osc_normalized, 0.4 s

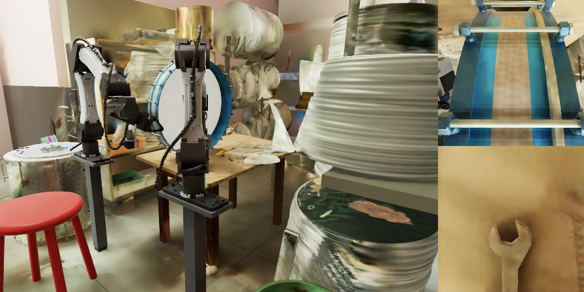R 225 -96 27, 7 7 -99, 44 -90 -3, 34. L 143 51 160, 89 -4 -45, 8 99 7, 71. Camera -487 -828 325, 73 64 -22, 66 -75 0

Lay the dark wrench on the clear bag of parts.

[-0.003, -0.004, -0.067, 0.001, 0.018, 0.008, 0.25, 0.000, 0.000, 0.000, 0.000, 0.000, 0.000, 0.36]
